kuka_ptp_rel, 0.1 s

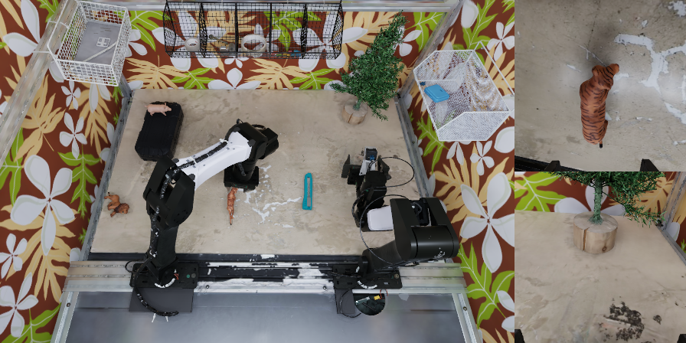R joints 2 85 11 62 12 -3, 355 -325 112, 96 -18 -22, -16 -98 10, 91. L joints -44 113 95 -84 -7 -46, 248 91 113, -7 22 -97, -2 -97 -22, 43. Camera -170 25 980, 48 0 -88, 0 -100 0

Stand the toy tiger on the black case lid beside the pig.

L: PTP_REL {A1 0.23, A2 1.34, A3 -1.33, A4 0.98, A5 0.18, A6 0.26}
L: GRIP(42.3)
